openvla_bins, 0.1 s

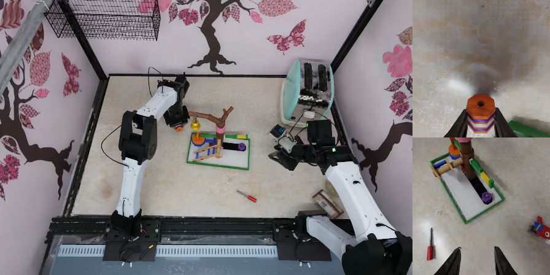R 242 52 829, -51 3 86, 62 -69 39, 40. L -124 -52 1044, -1 49 87, 94 -30 18, 29. Camera 918, 0 -49 -87

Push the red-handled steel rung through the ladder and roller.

127 136 129 126 131 125 108 127 127 125 129 128 129 0
